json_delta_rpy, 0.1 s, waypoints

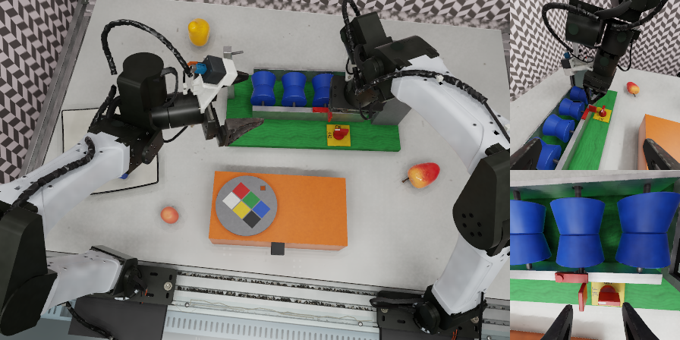R 401 -106 104, 22 11 -97, 8 -99 -9, 45. L 321 86 230, 37 -91 -18, -93 -38 1, 88. Camera -11 50 799, 33 2 -94, 10 -99 1

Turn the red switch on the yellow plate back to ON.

{"right": {"position": {"x": -5.6, "y": 8.1, "z": 2.6}, "rotation": {"roll": 0.1, "pitch": 0.2, "yaw": -0.5}, "grip": 0.47}, "left": {"position": {"x": 0.0, "y": 0.0, "z": 0.3}, "rotation": {"roll": 0.1, "pitch": 0.2, "yaw": 0.0}, "grip": 0.96}}
